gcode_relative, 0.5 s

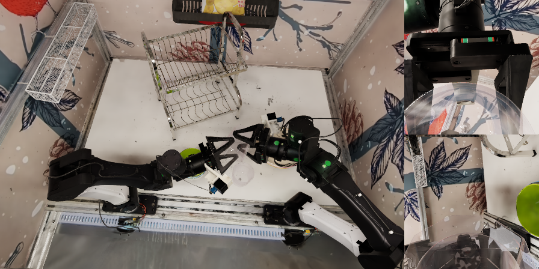R 159 -69 293, 29 90 -32, -10 -30 -95, 72. L 132 -46 285, 40 -89 20, -10 -26 -96, 90. Camera -176 32 951, 47 2 -88, 7 -100 1

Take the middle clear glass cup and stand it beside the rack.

T1 G91 G1 X0.0 Y0.0 Z0.0 A0.0 B0.0 C0.0 S31.6
T2 G91 G1 X-0.3 Y0.0 Z0.7 A0.0 B0.0 C0.0 S86.3
